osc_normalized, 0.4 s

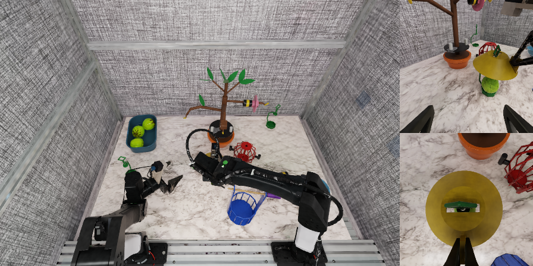R 284 14 149, 58 0 -81, -1 -100 -1, 6. L 286 187 149, 66 -74 -13, -75 -67 0, 83. Camera -123 70 887, 64 0 -77, 0 -100 -1

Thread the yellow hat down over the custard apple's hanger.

[0.002, 0.004, -0.028, 0.000, 0.000, 0.000, 1.00, 0.000, 0.000, 0.000, 0.000, 0.000, 0.000, -0.77]
